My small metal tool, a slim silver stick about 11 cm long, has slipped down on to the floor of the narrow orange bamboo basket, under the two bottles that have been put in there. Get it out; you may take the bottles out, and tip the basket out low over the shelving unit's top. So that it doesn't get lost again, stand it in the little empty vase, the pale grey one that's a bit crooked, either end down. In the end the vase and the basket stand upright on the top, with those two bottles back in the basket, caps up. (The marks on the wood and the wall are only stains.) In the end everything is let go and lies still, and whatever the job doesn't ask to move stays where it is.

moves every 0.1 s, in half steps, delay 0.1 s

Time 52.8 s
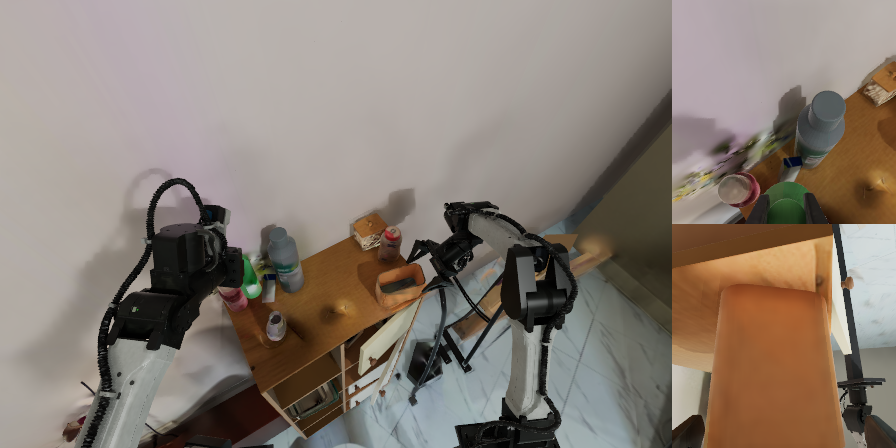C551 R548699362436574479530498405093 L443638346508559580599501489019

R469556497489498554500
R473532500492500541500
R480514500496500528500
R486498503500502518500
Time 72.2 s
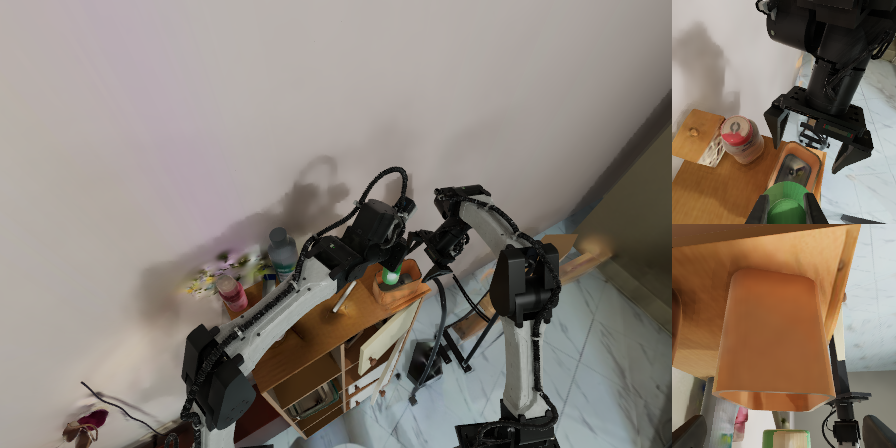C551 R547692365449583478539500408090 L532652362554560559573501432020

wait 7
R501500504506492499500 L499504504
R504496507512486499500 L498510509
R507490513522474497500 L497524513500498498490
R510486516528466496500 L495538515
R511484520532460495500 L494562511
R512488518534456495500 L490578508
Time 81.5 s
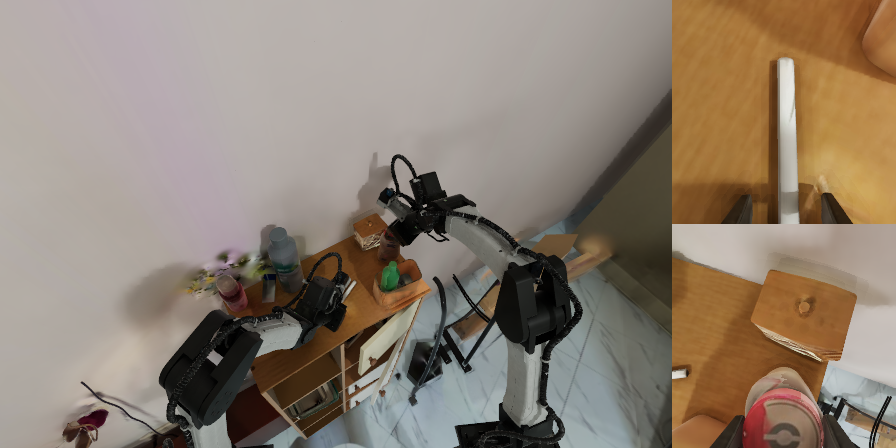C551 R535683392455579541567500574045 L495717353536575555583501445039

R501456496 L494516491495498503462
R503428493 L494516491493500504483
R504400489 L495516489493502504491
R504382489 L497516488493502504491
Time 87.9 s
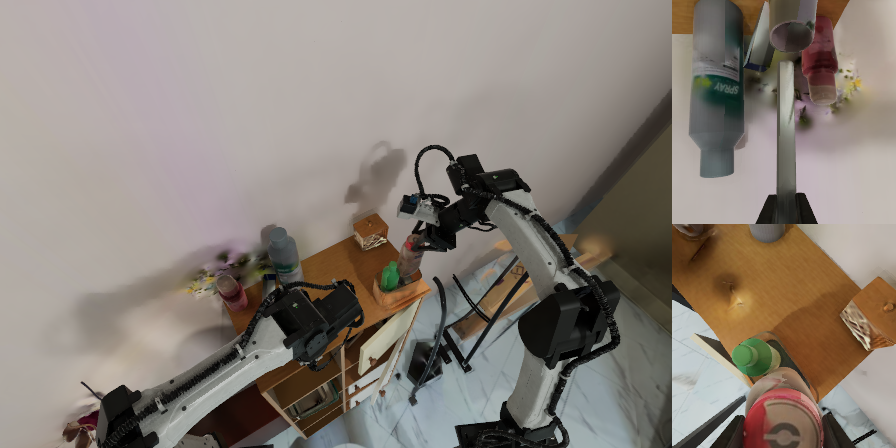C551 R543660367440579512520500598045 L462659329451557566419498441011

hold
hold
hold
hold
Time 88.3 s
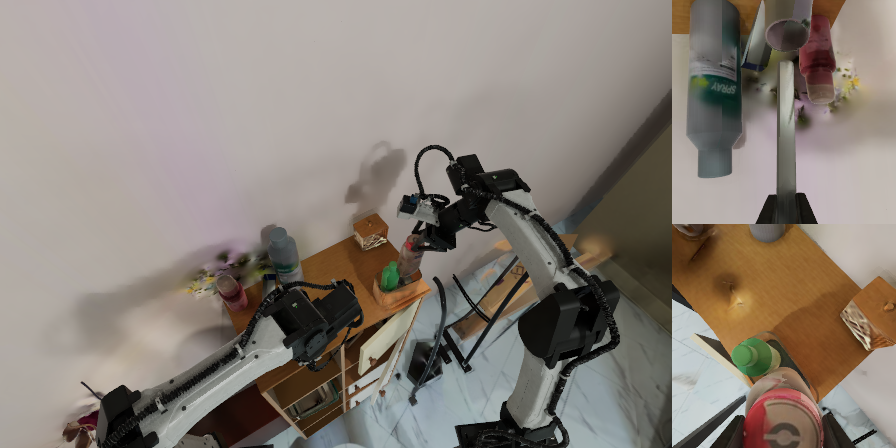C551 R543660367440579512520500598045 L461659328450557565419497441011

hold
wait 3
R498506498 L500510502
R495510495 L498516502
R494522491 L497532505
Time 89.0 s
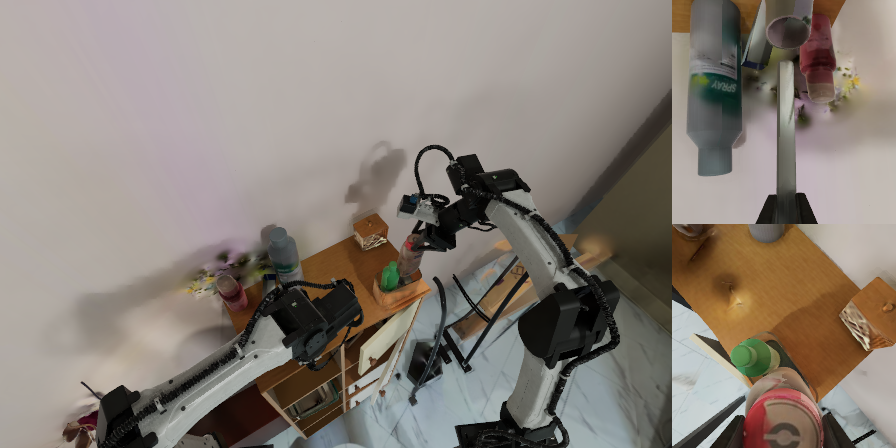C551 R543660367440579512520499598045 L461659329450557565419497441011

R493534485 L497546503
R492540483 L497560503
R493534487 L499564504
R496532491506500501490 L499566506503502495491
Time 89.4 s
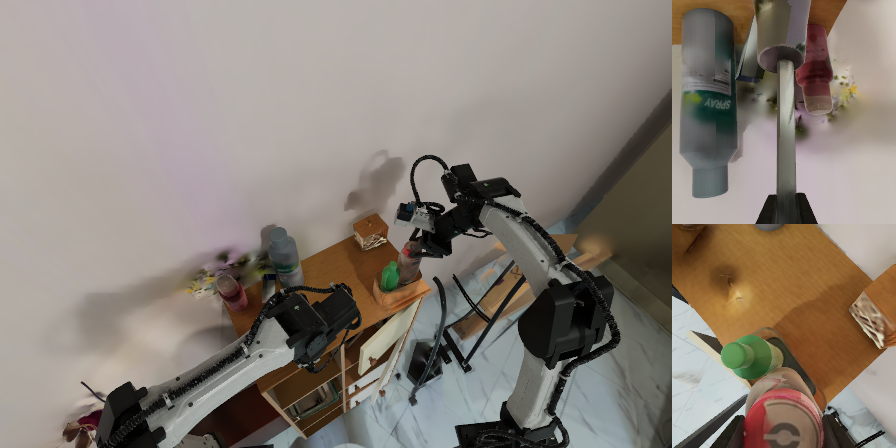C551 R542668366441580509520503598045 L460665329448557564420494441011

R496536493507500503490 L500568508505502493491
R496542493507500503490 L502566508505502493491
R495548495507498503490 L504566507507502492491
R495548497507498503490 L506544507507502492491
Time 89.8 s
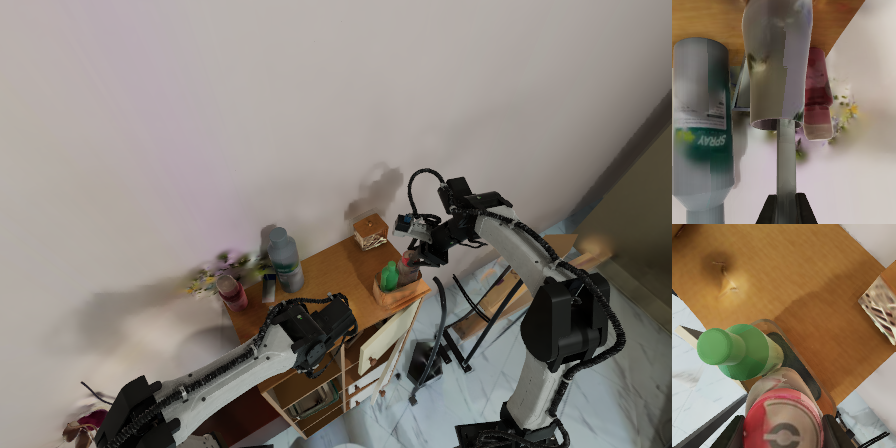C551 R543678366442581509520503598045 L458676329448557564420493441011

R496546501509500502490 L506526507505502493491
R496526499509500502490 L508510507505502493491
R496518501507500503490 L505508503
R497518503 L502508500502502498540
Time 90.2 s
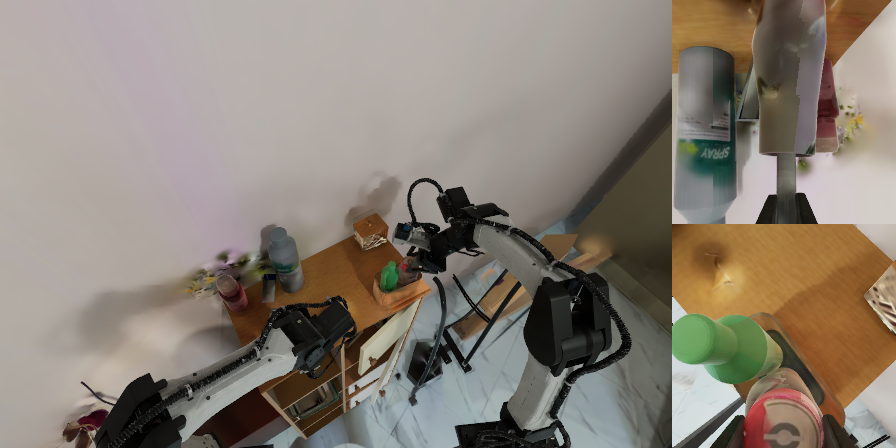C551 R543682365441580511520501598045 L459679330450557565420497441011

R496518501 L500508498500502498540
R497518497 L500506498500500498535
R499518494 L500504498500500498508
R499518494
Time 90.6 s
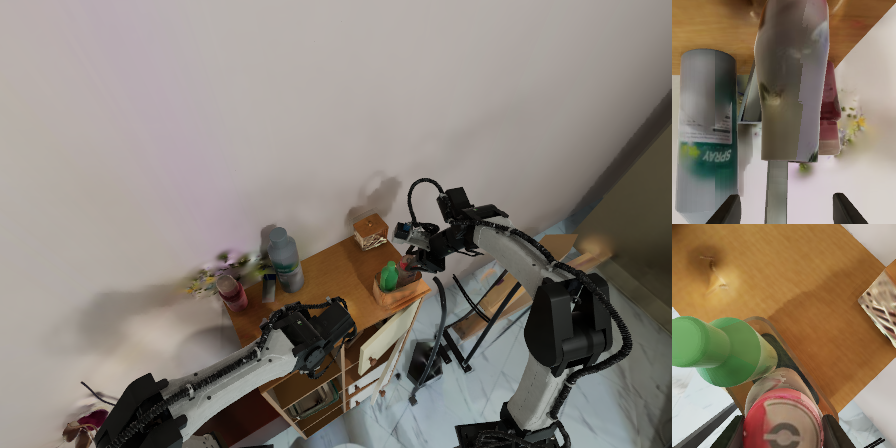C551 R542682367440579513520499598045 L459680330450557566419497441053

R499516494
R499516494
R501518494
R501516494498498498521 L511488485500500498505
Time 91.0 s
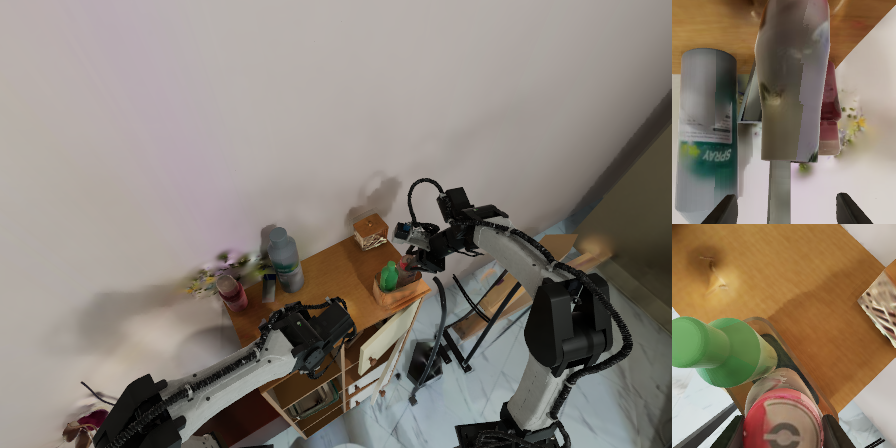C551 R542682367440579513520499598045 L459680330450557566419497441055

R501516494498498498521 L521474473500502498505
R501516494495498497519 L530452461500500498509
R500514492 L537432455500500498507
R500510492 L524442462
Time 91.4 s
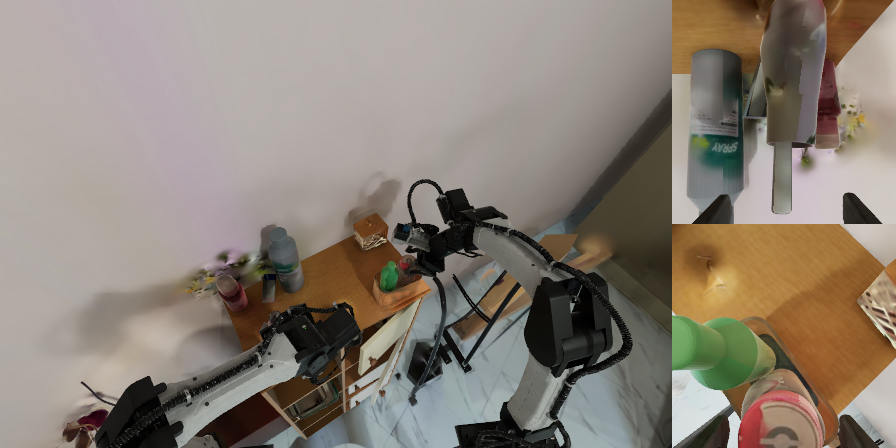C551 R542684367440579513520499598064 L463676327452557567418498443064

R514486489 L515442458497494505500
R528466488498500498500 L512440452493494508500
R547448480 L508452463493494508500
R555434478 L501474475495494507500
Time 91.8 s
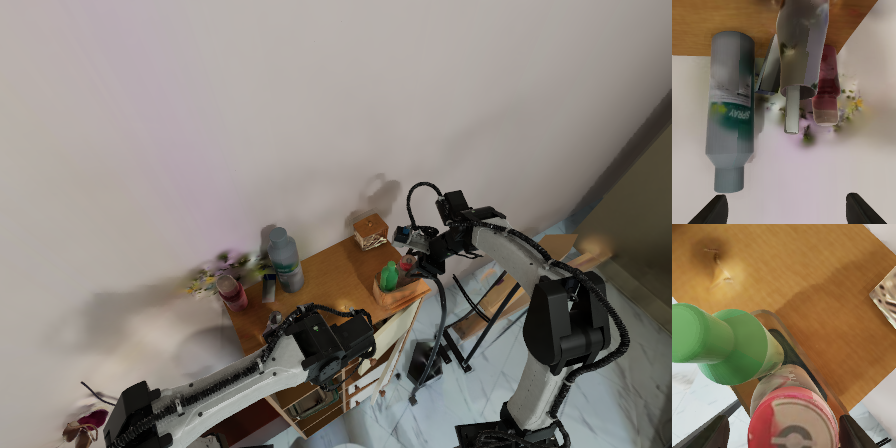C551 R543685365441580510519502598064 L468666322454557568418502443066

R554428476 L488496484494494510500
R532434479507498503500 L492504492494496510500
R524444476507496505500 L497504495495498507500
R521456475507496505500 L499504496497498505500
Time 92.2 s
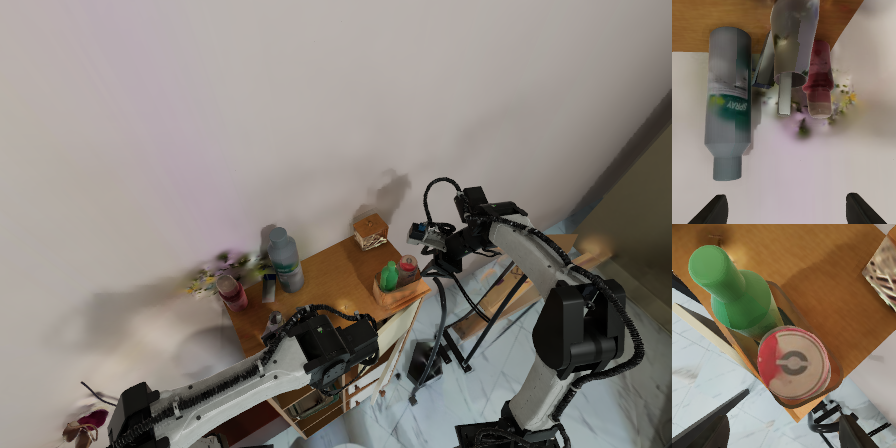C551 R551680363442581511521502598064 L467663319452557567418500442066

R523460473505498505500
R522464471505498505500
R518468471
R514472472
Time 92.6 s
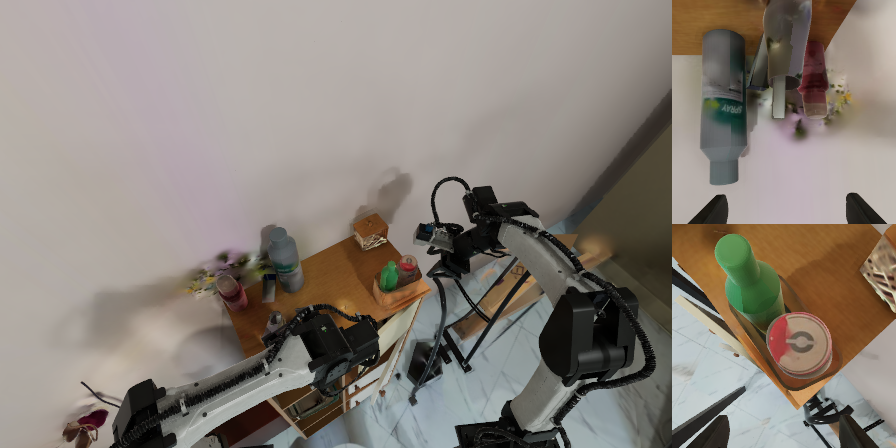C551 R555677361443581512520500598064 L467664319450557566419497441066

R513474475
R513474475
R511472475501500506500
R506472480501500506500
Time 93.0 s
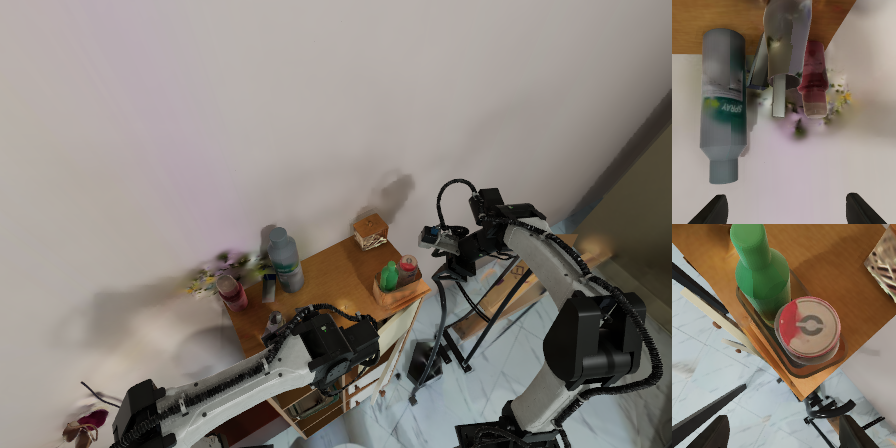C551 R557677359443581512519500598064 L467664319450557566419497441066

R501474484501500506500
R499476486501500506500
R499476488501500506500
R499476488501500506500
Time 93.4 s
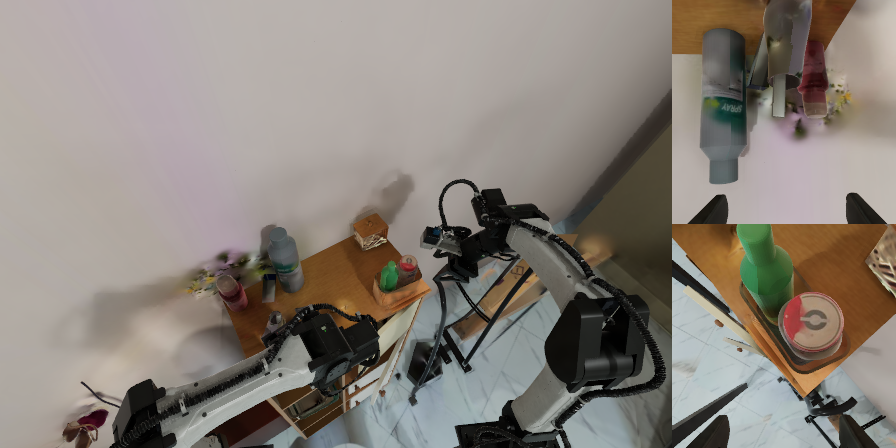C551 R558676358443581511520500598064 L467664319450557566419497441066

R499476488501500506500
R498478490503500505500
R499484494
R497492497
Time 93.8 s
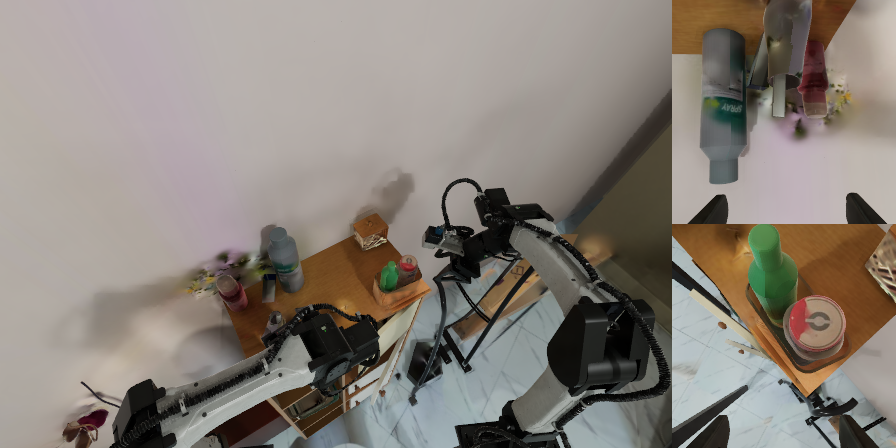C551 R558674357441580512520500598064 L467664319450557566419497441066

hold
hold
R500504500
R500504500
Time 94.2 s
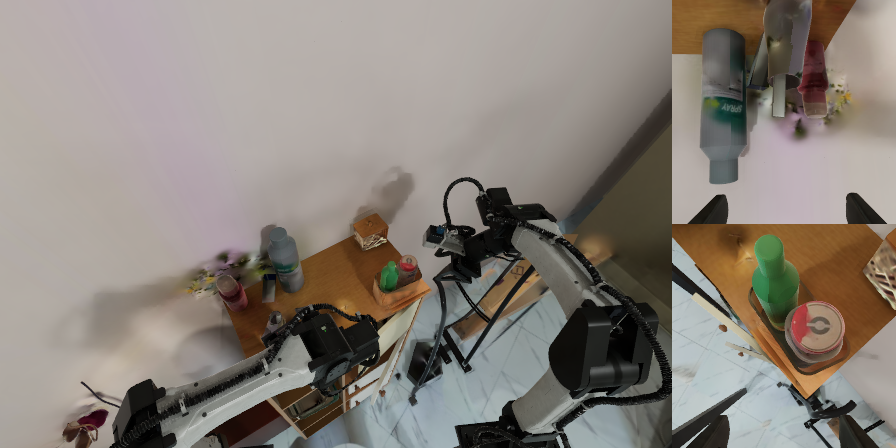C551 R557673356441579513519499598064 L467664319450557566419497441066

hold
hold
hold
hold
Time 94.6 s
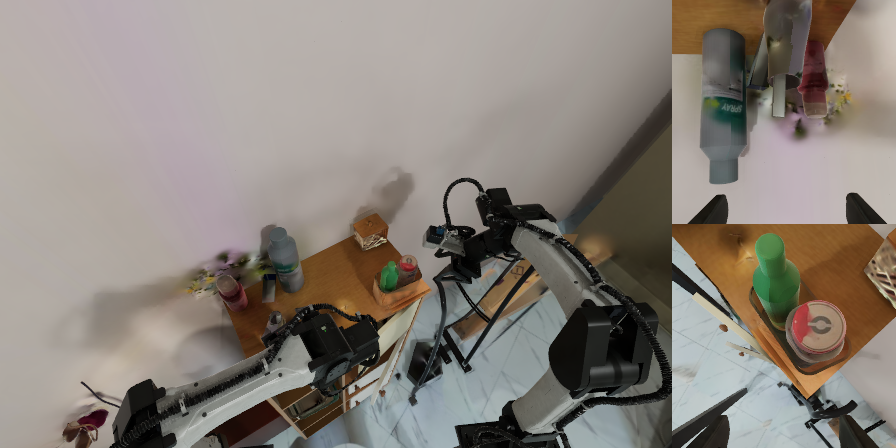C551 R557673356441580512519499598064 L467664319450557566419497441066

hold
hold
hold
hold
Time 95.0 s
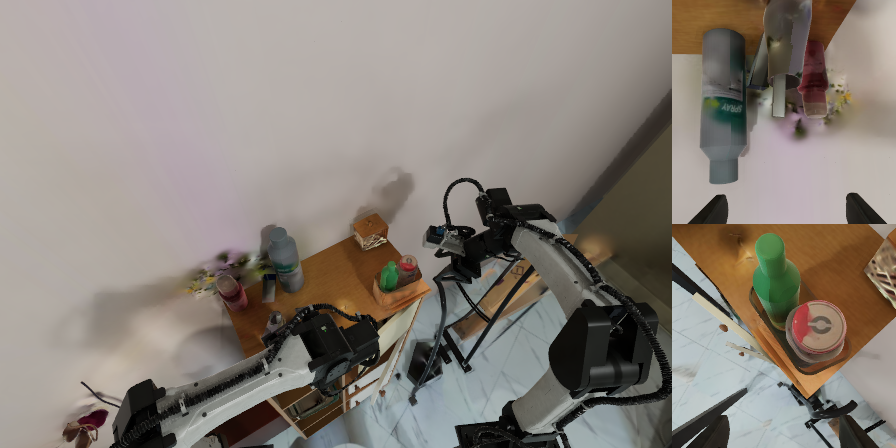C551 R557673356441580512519499598064 L467664319450557566419497441066

hold
hold
hold
hold
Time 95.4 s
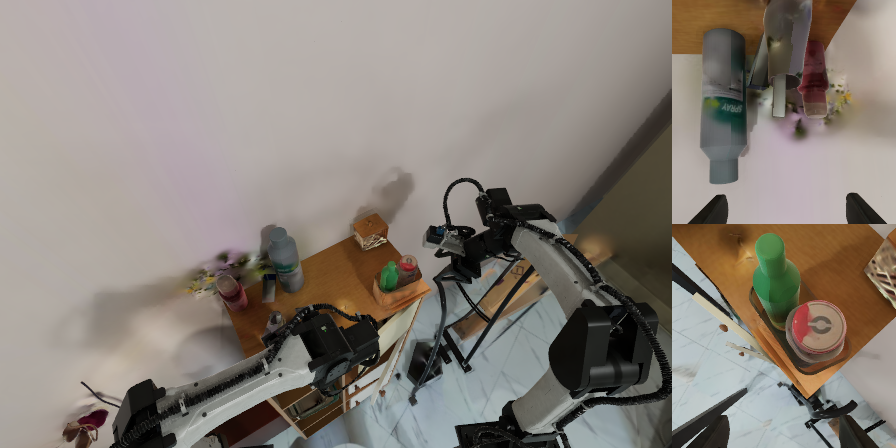C551 R557673356441580512519499598064 L467664319450557566419498441066

done
